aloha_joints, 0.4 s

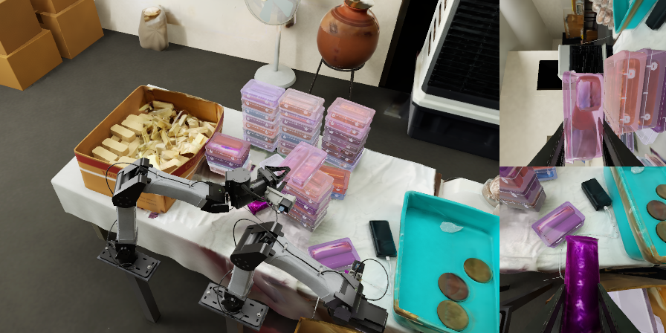R joints -91 98 75 -66 -41 -88, 104 -513 144, 65 -2 -76, -5 -100 -1, 42. L joints -61 102 73 29 -29 90, 329 -236 310, 84 -54 -1, -1 1 -100, 41. Camera -462 -466 1200, 63 28 -72, 41 -91 0
[-1.070, 1.787, 1.268, 0.508, -0.506, 1.573, 0.44, -1.588, 1.715, 1.318, -1.158, -0.712, -1.530, 0.46]

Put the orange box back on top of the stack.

[-1.004, 1.682, 1.133, 0.538, -0.484, 1.572, 0.32, -1.490, 1.749, 1.305, -1.171, -0.707, -1.615, 0.39]
